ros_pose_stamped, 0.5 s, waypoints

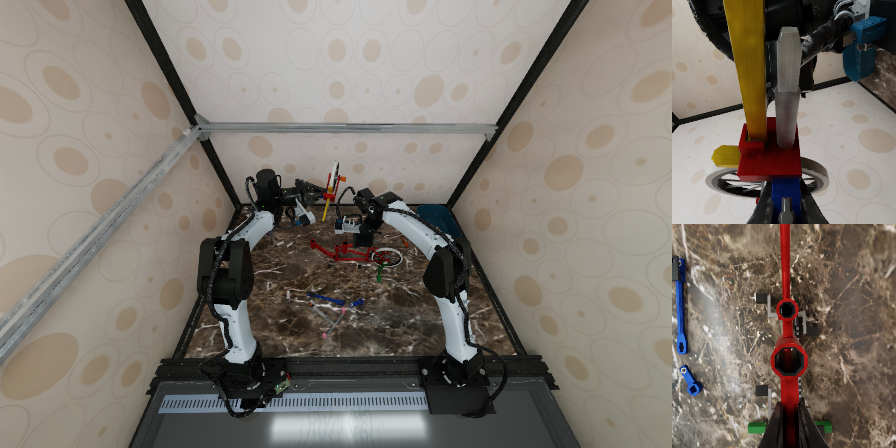R 393 -24 137, 1 32 -95, 98 -17 -5, 12. L 478 95 330, 14 -99 2, 28 2 -96, 13. Camera -55 63 793, 65 -1 -76, -1 -100 1
right_pose: {position: {x: 0.3934, y: -0.0243, z: 0.1372}, orientation: {x: -0.759, y: -0.631, z: -0.108, w: 0.122}}
right_gripper: {position: 0.0118}
left_pose: {position: {x: 0.4778, y: 0.0946, z: 0.3297}, orientation: {x: 0.050, y: 0.698, z: -0.699, w: 0.149}}
left_gripper: {position: 0.0129}

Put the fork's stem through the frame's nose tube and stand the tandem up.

right_pose: {position: {x: 0.3964, y: -0.0219, z: 0.1646}, orientation: {x: -0.751, y: -0.635, z: -0.138, w: 0.119}}
right_gripper: {position: 0.0000}
left_gripper: {position: 0.0000}
